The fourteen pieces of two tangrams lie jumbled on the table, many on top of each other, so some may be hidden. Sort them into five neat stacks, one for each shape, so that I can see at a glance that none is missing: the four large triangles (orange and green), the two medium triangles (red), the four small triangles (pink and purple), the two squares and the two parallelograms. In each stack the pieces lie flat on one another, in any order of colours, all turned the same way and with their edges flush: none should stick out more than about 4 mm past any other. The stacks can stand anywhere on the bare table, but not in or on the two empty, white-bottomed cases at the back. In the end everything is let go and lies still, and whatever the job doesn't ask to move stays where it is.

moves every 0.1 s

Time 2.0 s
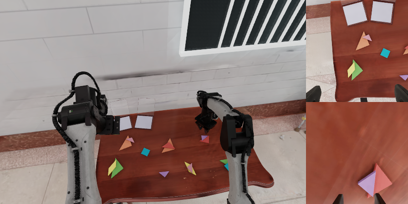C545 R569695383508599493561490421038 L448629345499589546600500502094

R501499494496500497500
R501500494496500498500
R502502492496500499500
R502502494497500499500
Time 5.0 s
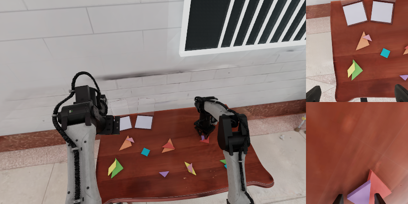C545 R569702378511598483560480422038 L448629345499589546600500502094

hold
hold
hold
R499500500500500500482
R499500500500500500482
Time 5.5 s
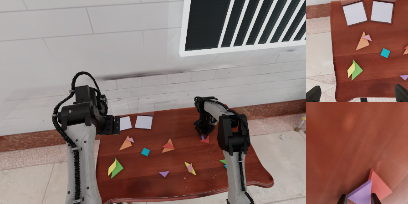C545 R569702378510598483560480422027 L448629345499589546600500502094

R500500500500500500491
hold
R500499500500500500495
R500499500500500500495
R500482500500500500506
R500464500
R497456497499495501500
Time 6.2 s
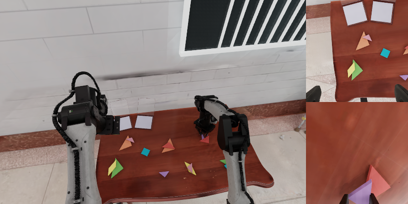C545 R569701379510598483560480422025 L448629345499589546600500502094

R495456492499491501500
R483467475497471505500
R471471463497452509500
R459472455499438512500
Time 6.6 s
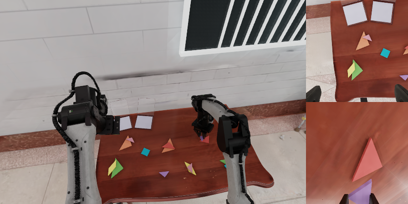C545 R562694371511597478579479443025 L448629345499589546600500502094

R451474459503432515500
R449480463505429516500
R449485464505427517500
R449487465505426517500
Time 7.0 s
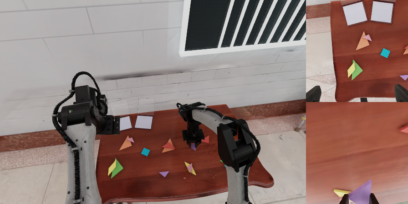C545 R546692355511598482599491509025 L448629345499589546600500502094

R448487465506425517500
R447487465507424516500
R447487464507423516500
R446490464506422515500
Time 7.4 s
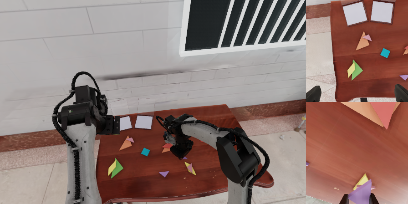C545 R531691342509599489573501568025 L448629345499589546600500502094

R446494463506422514500
R450502467506433512500
R454508469507444511500
R465507481506463510500
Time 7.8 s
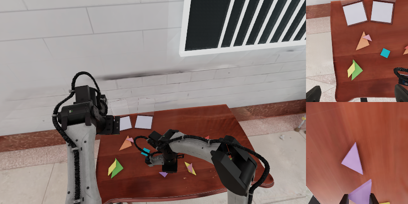C545 R514696326507600495505505600025 L448629345499589546600500502094

R473504491506477509500
R482497502506488508500
R489495506504494507500
R494494506503497505500
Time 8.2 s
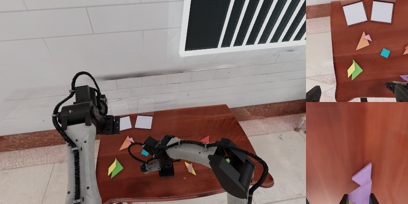C545 R509697325504600498492502600025 L448629345499589546600500502094

R496494504503498504500
R496494504503498504500
R497494504503498504500
R497494504502498504500
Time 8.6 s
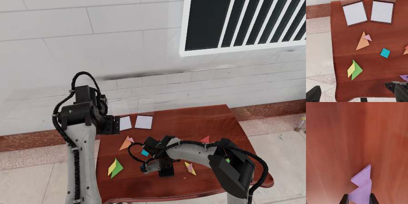C545 R509698325503600498491502600025 L448629345499589546600500502094

R497493503502499503500
R498493503502500503500
R498495502
R500498501
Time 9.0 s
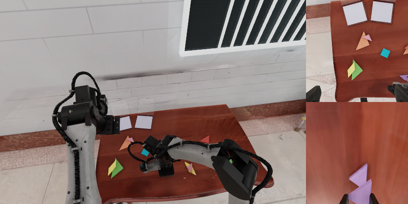C545 R508696326500600501490499599025 L448629345499589546600500502094

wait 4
R500504499
R499508499500499500500
R499512499
R499514500
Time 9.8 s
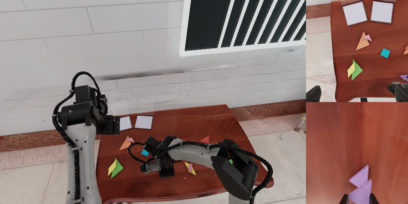C545 R508697325499600501490499599025 L448629345499589546600500502094

R498514500
R498513500
R499512500
R500512499
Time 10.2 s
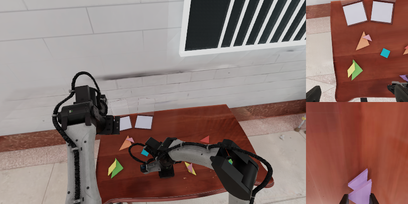C545 R508699326498600502490498599025 L448629345499589546600500502094

R500511499498499498500
R500510499498499498500
R500510499498499498500
R500510499498499498500
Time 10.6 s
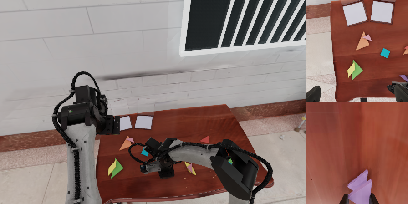C545 R508699326498600502489498599025 L448629345499589546600500502094

R501510498498499497500
R501509498
R500505499
hold
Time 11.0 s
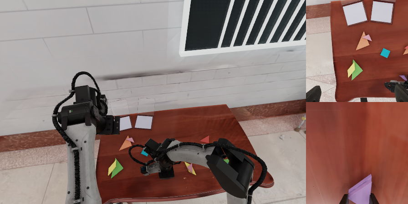C545 R508702325500600500489500599025 L448629345499589546600500502094

R498499500
R498498500
R498498500
R498498500
R498498500
R498499500
R499499501
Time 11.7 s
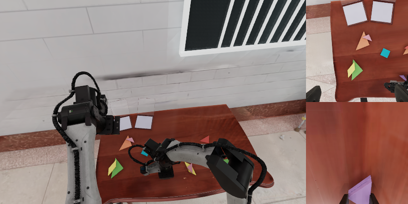C545 R508702325500600500488500599025 L448629345499589546600500502094

hold
hold
hold
hold
R501500500500500500514
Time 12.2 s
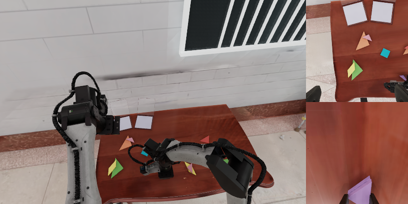C545 R508702326500600501488499599027 L448629345499589546600500502094

R502500500500500500513
R502500500500500500509
hold
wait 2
R501485499
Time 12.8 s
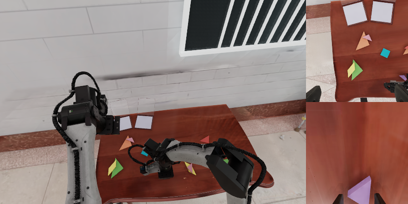C545 R508702326500600500488500599038 L448629345499589546600500502094

R501470499
R501464504500501500500
R501462510501502501500
R507470529501506501516
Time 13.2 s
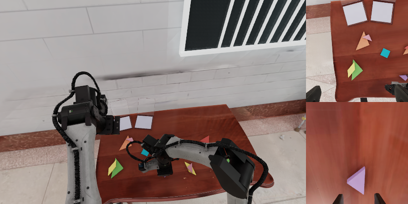C545 R506695327500600500488500599042 L448629345499589546600500502094

R513478548500510500516
R517488568500514500509
R518501576499514499500
R517514568497512497500
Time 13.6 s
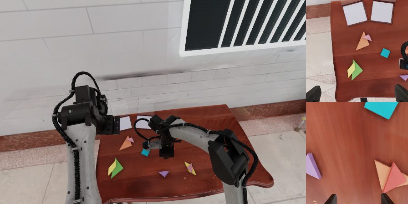C545 R510690347498600503502497600054 L448629345499589546600500502094

R515518560497510497500
R511515542498507498500
R509511528498505499500
R507506512498502499500
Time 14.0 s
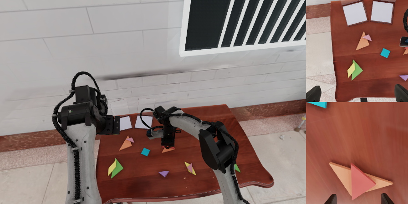C545 R514695364499600502513498599054 L448629345499589546600500502094

R503502505
R503502501
R502502500
R502502501
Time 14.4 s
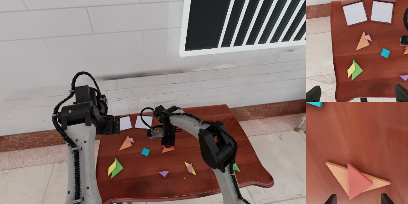C545 R514695365499600501512499599054 L448629345499589546600500502094

R502502501
R502502501
R502501500
hold
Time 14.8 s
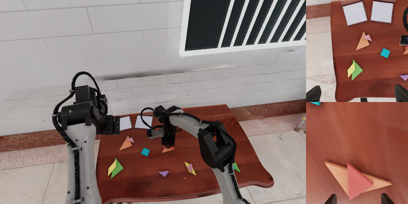C545 R515696365500600500513500599054 L448629345499589546600500502094

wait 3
R501504501
R503509502
R504513503
R504517502
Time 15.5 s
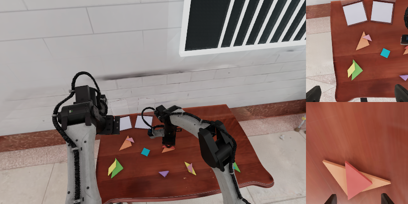C545 R516696366500600500513500599054 L448629345499589546600500502094

R502518501
R501518500
R499515500
R499513500
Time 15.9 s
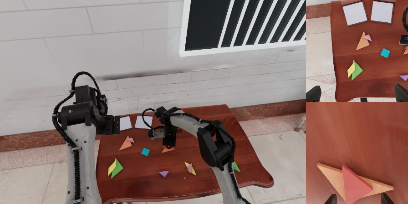C545 R516699366500600500513500599054 L448629345499589546600500502094

R500511500
R500510500
R500509499
R500509499
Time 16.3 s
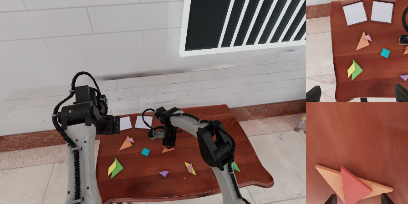C545 R516700366500600500513500599054 L448629345499589546600500502094

R500509499
R500509499
R500507499
R500504500
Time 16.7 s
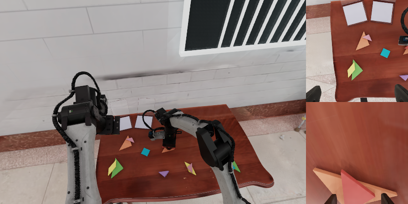C545 R516702366500600500513500599054 L448629345499589546600500502094

hold
hold
hold
hold
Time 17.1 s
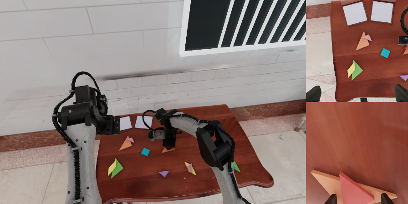C545 R516702366500600500513500599054 L448629345499589546600500502094

hold
R500499499500501499477
R500499499500501499477
R500499500500501500488
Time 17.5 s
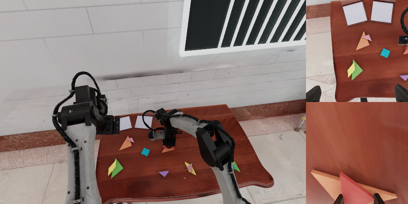C545 R516702366500600500513500599036 L448629345499589546600500502094

R500499500500501500495
R500499499500501499495
R500499500500501499495
R500483500500501500505
R500467500
R503461500500505500500
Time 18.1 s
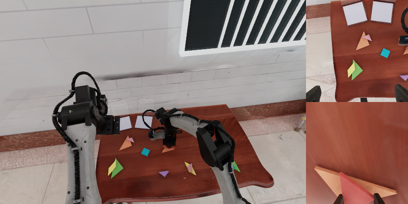C545 R516700366500600499513500599036 L448629345499589546600500502094

R505459502501511500500
R519467501500531500500
R532470503501551500500
R543473508502564501500
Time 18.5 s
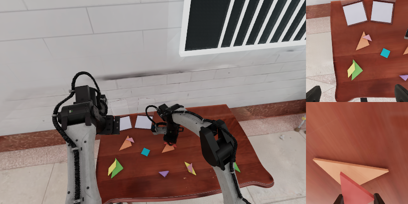C545 R521695367501600498541501591036 L448629345499589546600500502094

R550476507503571501500
R550481506503573501500
R548484507503573501500
R545485510504573501500
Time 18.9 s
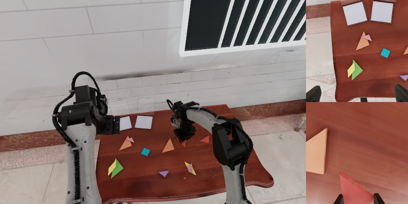C545 R539693367502600495591500542036 L448629345499589546600500502094

R544485513506574501500
R544485513506574500500
R544485513506574500500
R544487514507574500500
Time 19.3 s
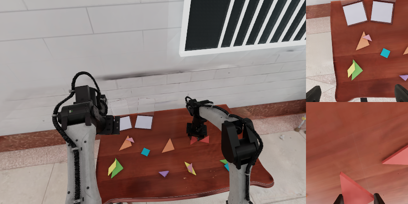C545 R554693369502600495596497471036 L448629345499589546600500502094

R545490513506575500500
R542497512506564500500
R538503512506552500500
R527504509506534500500
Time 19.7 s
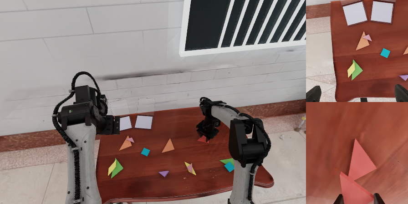C545 R567696370501600495565496424036 L448629345499589546600500502094

R518503509506521500500
R508498508506511500500
R504495507505506500500
R502494506504503500500
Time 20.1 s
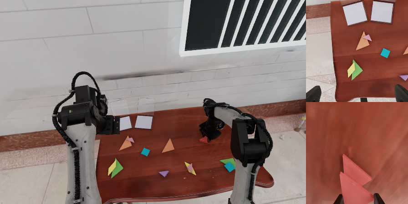C545 R570698371500600497552497415036 L448629345499589546600500502094

R502493505504502499500
R502493504503502499500
R503493504503502499500
R503493503503501499500
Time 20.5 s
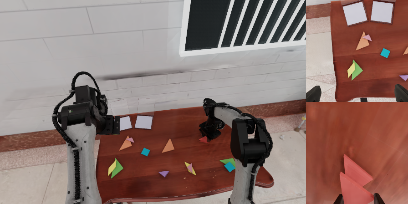C545 R570698372500600498551498414036 L448629345499589546600500502094

R503493503
R502494503
R502494502
R502496501
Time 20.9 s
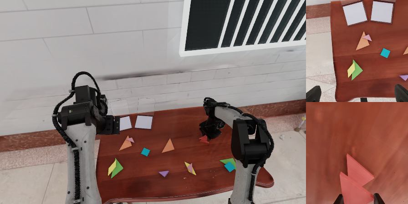C545 R570697372500600500551500414036 L448629345499589546600500502094

R502498500
R502500500
R502500500
hold
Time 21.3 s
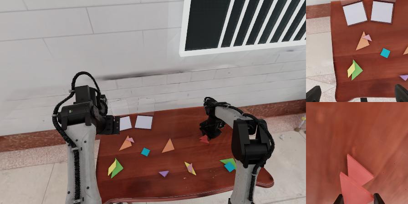C545 R571696372500600500550500414036 L448629345499589546600500502094

hold
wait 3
R502504499
R504508499
R505512499
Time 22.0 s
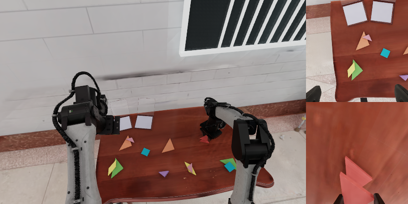C545 R572697372501600500550500413036 L448629345499589546600500502094

R504514500
R502513501
R500513502
R499512501
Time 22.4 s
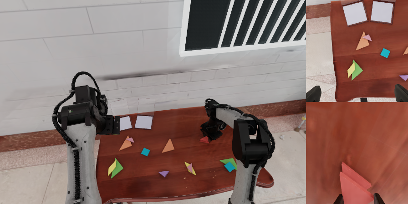C545 R573699372501600501549501413036 L448629345499589546600500502094

R499512500
R499511499
R500510499
R500510499
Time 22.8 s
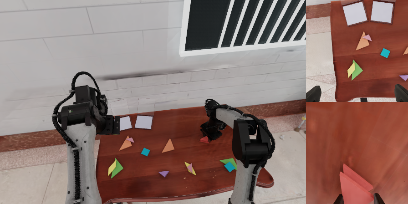C545 R573699373501600502549501413036 L448629345499589546600500502094

R500510499
R500509498
R500509498
R500508497
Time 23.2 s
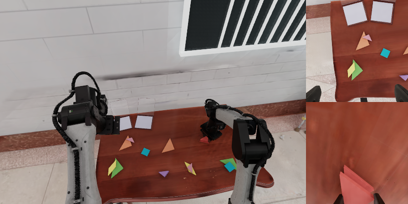C545 R573700373501600502550501413036 L448629345499589546600500502094

R500507498
R500503498
hold
hold
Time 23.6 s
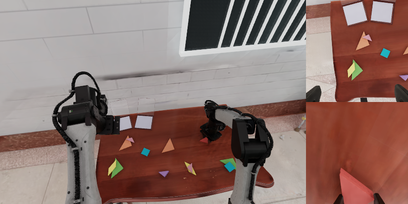C545 R573702372501600500550500414036 L448629345499589546600500502094

hold
R499499500500501501514
R499499500500500501514
R500499500500500500509
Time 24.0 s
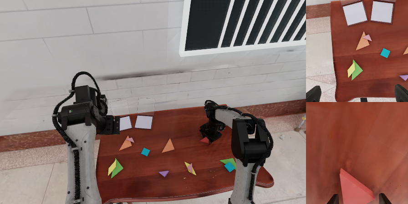C545 R573702372501600500550500414049 L448629345499589546600500502094

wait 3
R499484500
R499469500
R502463496
R504459493502498500500
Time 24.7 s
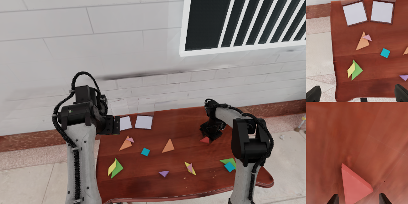C545 R573699372501600499550499414049 L448629345499589546600500502094

R515465470504495499500
R525469451506492497500
R534481432507493495500
R539489433511494494500
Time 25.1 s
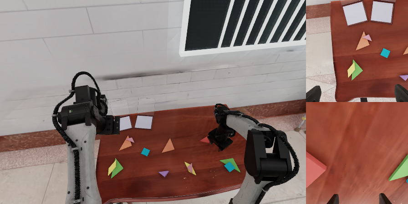C545 R580693352502600499554498416049 L448629345499589546600500502094

R537500443513498494500
R535507453514501494500
R526507473513503495500
R519505487511503495500
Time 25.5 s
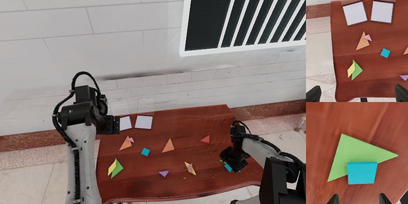C545 R589697331505600504550501413049 L448629345499589546600500502094

R511499503510501496500
R507495509509500497500
R504493510507500497500
R503493509506500497500
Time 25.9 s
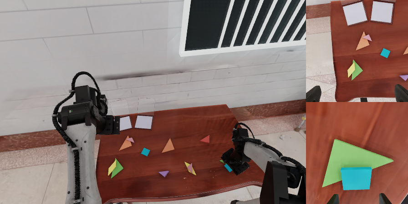C545 R590698331507599507549503413049 L448629345499589546600500502094

R503493507505500498500
R503493506505500498500
R502494505504500498500
R501496503503500499500
